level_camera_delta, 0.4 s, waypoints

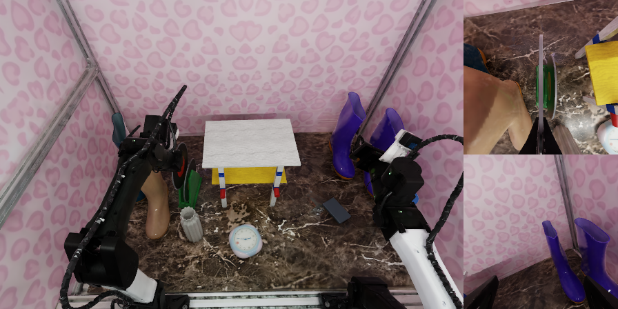R 400 535 470, 22 7 97, 92 33 -23, 93. L -206 640 496, 7 87 50, 99 0 -14, 3. Camera 892, -2 77 64, 100 2 0

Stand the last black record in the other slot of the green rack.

R500500500 L500564506502500500497
